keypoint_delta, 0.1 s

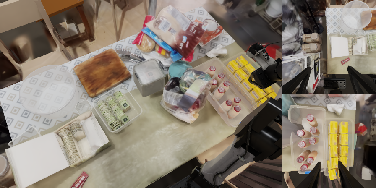R 435 662 393, -6 92 38, 87 -14 48, 43. L -402 522 11, -23 88 41, 87 1 49, 92. Camera 828, 0 90 44, 100 0 0

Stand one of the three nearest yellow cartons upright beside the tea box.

R519515513496498502487501501
